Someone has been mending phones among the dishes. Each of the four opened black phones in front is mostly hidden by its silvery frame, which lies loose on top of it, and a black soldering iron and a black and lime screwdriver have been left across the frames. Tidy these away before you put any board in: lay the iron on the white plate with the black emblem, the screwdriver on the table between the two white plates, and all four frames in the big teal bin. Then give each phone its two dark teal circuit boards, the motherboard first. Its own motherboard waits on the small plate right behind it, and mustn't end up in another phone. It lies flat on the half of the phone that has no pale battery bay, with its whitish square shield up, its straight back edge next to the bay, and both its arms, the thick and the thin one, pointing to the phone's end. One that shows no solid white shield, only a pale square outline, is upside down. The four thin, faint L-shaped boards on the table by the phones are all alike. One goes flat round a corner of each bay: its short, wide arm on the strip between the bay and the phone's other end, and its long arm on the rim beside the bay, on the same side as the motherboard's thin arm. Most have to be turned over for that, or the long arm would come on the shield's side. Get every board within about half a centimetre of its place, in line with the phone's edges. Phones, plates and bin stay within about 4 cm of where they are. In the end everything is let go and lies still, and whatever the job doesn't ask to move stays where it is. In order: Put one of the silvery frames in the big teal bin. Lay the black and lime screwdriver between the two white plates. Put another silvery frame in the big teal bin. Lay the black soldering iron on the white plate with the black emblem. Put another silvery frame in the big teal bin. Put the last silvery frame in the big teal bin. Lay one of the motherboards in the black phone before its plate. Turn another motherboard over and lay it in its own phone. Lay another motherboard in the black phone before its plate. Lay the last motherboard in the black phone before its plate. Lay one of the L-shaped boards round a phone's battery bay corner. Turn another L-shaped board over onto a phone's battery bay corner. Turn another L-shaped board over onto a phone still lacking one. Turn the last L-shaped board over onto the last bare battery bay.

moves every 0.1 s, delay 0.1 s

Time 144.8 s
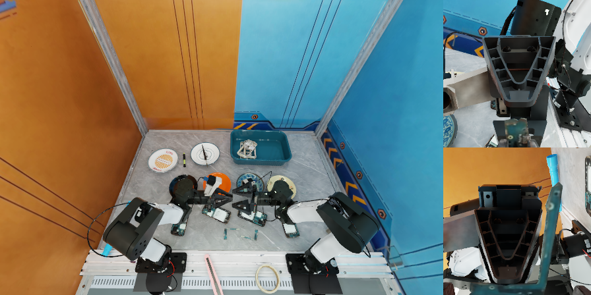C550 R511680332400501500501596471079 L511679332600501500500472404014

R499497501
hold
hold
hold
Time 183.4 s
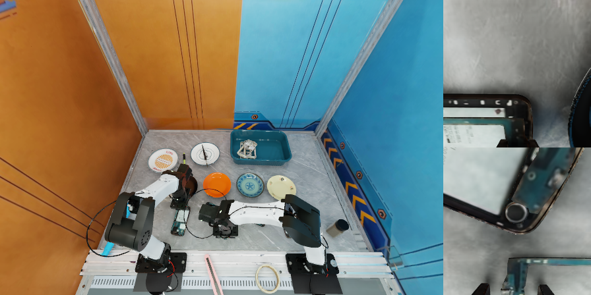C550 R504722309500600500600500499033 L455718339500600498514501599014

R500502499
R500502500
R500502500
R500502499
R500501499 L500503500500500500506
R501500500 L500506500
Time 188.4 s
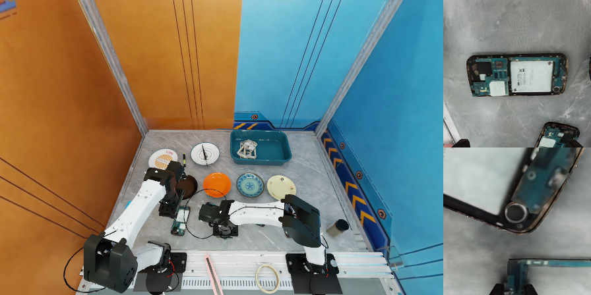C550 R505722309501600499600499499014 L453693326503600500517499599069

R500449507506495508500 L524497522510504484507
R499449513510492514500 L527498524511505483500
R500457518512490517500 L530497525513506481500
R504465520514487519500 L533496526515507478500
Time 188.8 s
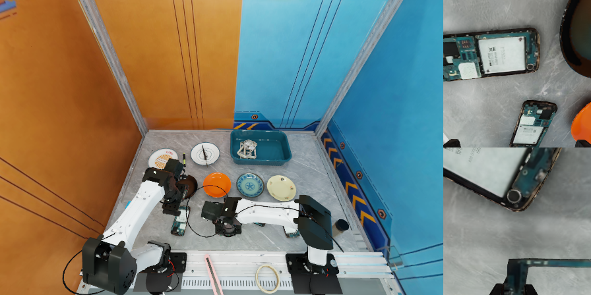C550 R506712309494600504600506506014 L459691331516598510519487597079

R503469522515486520500 L534495526515507477500
R498469526517486523500 L534494526516508477500
R493467528518486524500 L535492526517509476500
R491465527518485525500 L535490525517510476500
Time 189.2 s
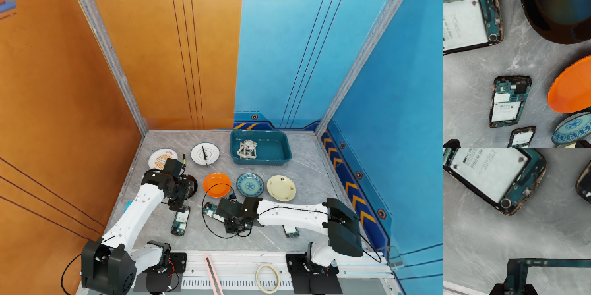C550 R512706313479597513596518521014 L467690336534592519521472594079

R490463527518485526500 L534488525518511476500
R490462527519484527500 L534485524519511476500
R489461525518483527500 L533484522519512476500
R487459523518482528500 L533481520520513476500
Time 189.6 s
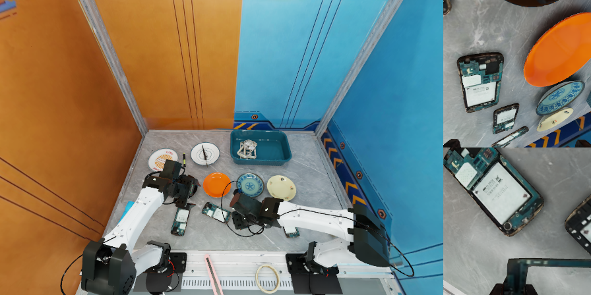C550 R515702319460589522588530536014 L474689341553581526521458588079

R486458522518482528500 L532479519521513476500
R487456521519481528500 L531478517521514477500
R486454520519481529500 L530476515521514477500
R487452520520481529500 L528473514522515477500
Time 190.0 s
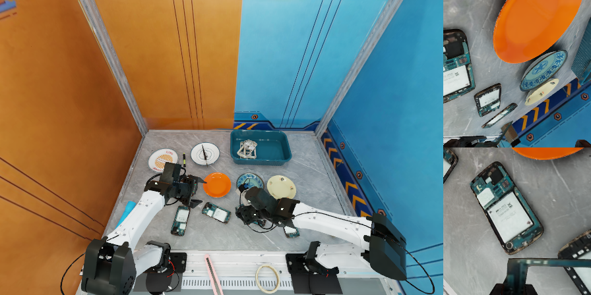C550 R517698325442577526576540552014 L482687344569566530520443580079

R487450519521480530500 L527474511522516477500
R488448518521479530500 L526474508521517478500
R489447517522479530500 L526474506521517478500
R490445515523478530500 L524473504521518478500
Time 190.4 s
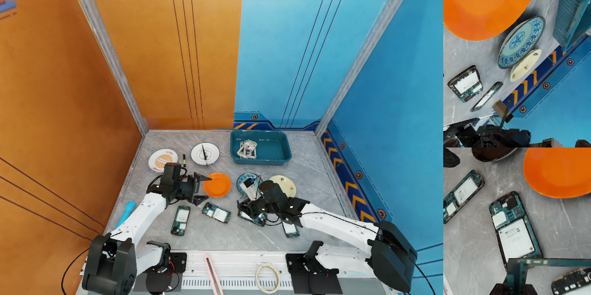C550 R518693331425561525560546566014 L488683346583548529517430569079

R491444513524478530500 L523472501522518478500
R493444512524478530500 L522471497522519479500
R494446512524478529500 L521469494522520479500
R496449510524478528500 L519468491522520480500
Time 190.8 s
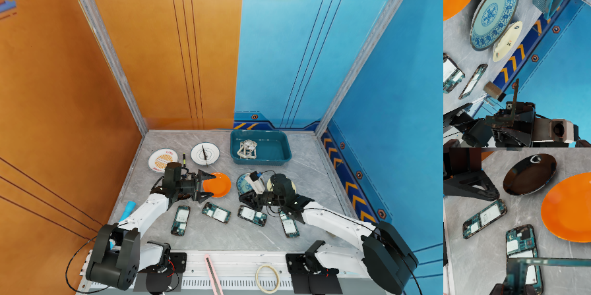C550 R519685337411540521539547579014 L493680348592530524512418557079

R498449509525478528500 L519468487523521481500
R500449508526478528500 L518469483523522482500
R503449507527478528500 L516468480524522482500
R502455501522482521500 L511474482519517486500
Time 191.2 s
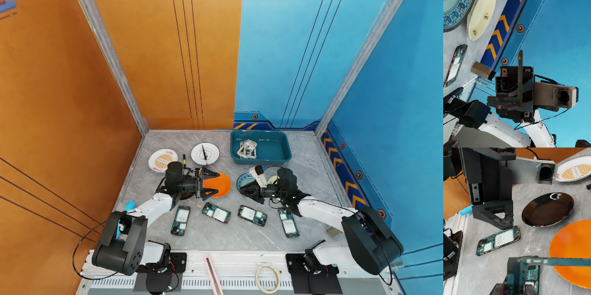C550 R520679342402517511517542589014 L498674347599512513505410543079

R502460495518487515500 L506479484516512491500
R501464491515491510500 L502483486513508494500
R501471494511494507500 L501489488510506496500
R501477496508496505500 L501493490507505497500
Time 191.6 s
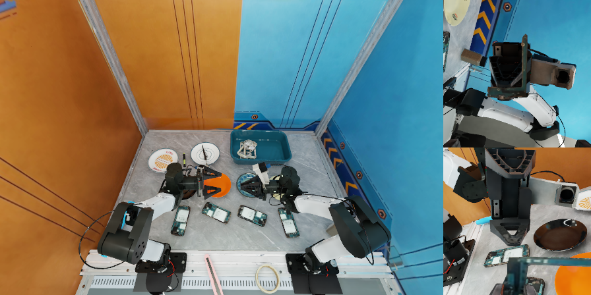C550 R520674343400505502504533594014 L499670345600503505501406534079

R501480498507497505500 L501496491506505498500
R501482499506498504500 L501497493505504499500
R501485501505499503500 L501498495504502499500
R501489502503500502500 L501499497503501499500
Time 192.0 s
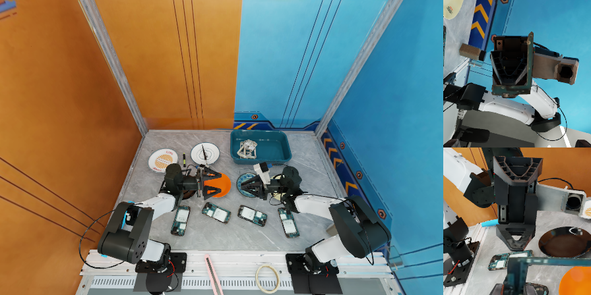C550 R520671341400502499500529596014 L500669343600501501500405531079

R500493502
R500498502
hold
hold
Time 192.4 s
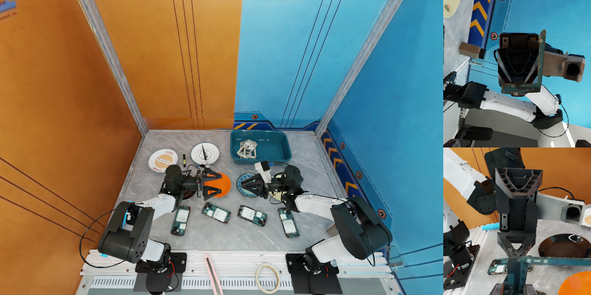C550 R520668342400500499499527596014 L500669342600500500500404528079

hold
hold
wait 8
L506500501
L513499500
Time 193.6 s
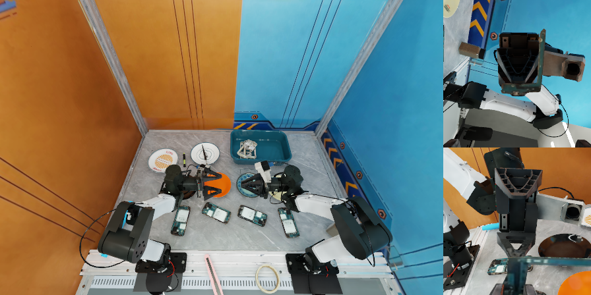C550 R520668342400500499499527596014 L500669342600500500500404528079

L526498500
L532496501
L530494505
L525493508502496500500
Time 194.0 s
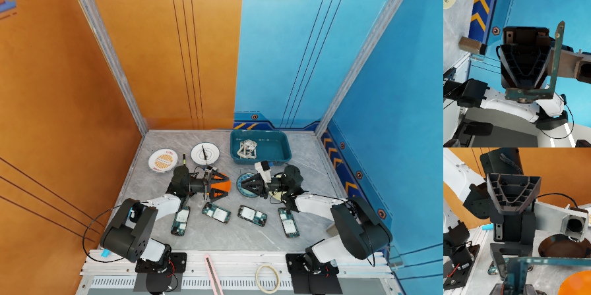C550 R520668342400500499499527596014 L508670340600501497502405530079

L520494510502496500500
L518494508502497500500
L516495508502497500500
L513494506503497500500
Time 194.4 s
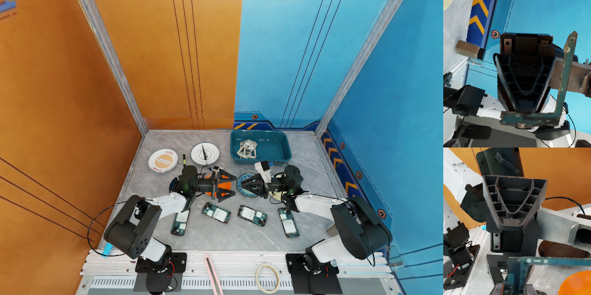C550 R520668342400500499499527596014 L515670341600501499502405531079

L511494506503498500500
L510494506504498500500
L510494506504499499500
L510494505504499499500
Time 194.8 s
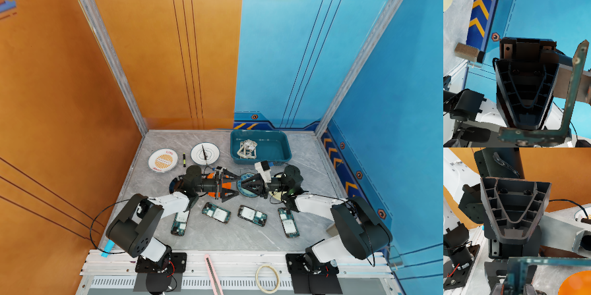C550 R520668342400500499499527596014 L519670341600502500502405532079

L508493505504499499500
L505491504505499499500
L503490504505499498500
L502491504504499499500
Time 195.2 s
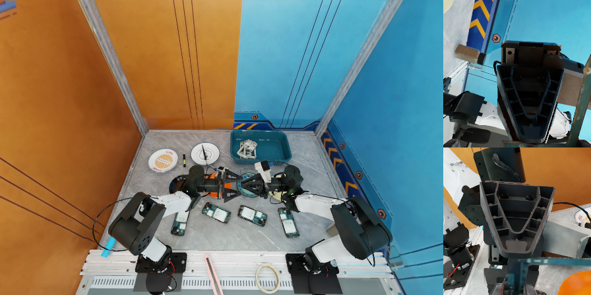C550 R520668342400500499499527596014 L521670341600503500503405532079

L501491503504500499500
L501491503504500498500
L501492502504500498500
L500495501503500499500
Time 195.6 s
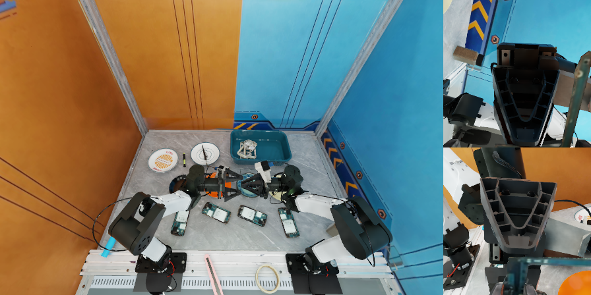C550 R520668342400500499499527596014 L521670342600503501502405531079

L500495501503500499500
L500496501
L500497500
hold
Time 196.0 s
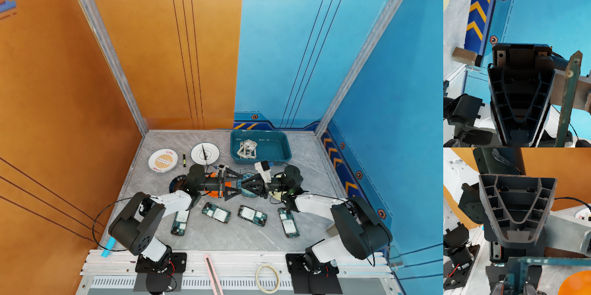C550 R520668342400500499499527596014 L521669342600502501502404530079

hold
hold
L499499500501500500461
L500499500501500500461
L500499500500500500480
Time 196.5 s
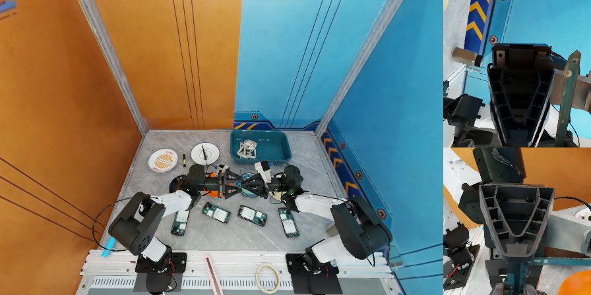C550 R520669342400500499499527596014 L521668342600502501501404529054

L499501499499500500494
L499501499499500500494
L499501499499500500494
L500501499499500500504
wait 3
R500499500501500500514
R500499500501500500514
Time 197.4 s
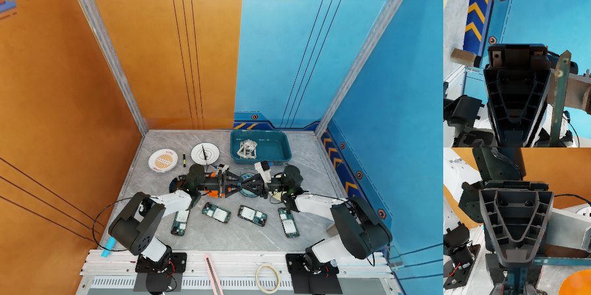C550 R520669342400500498499528596016 L521668342600502501501404528047

R500499500501500500510
hold
hold
hold
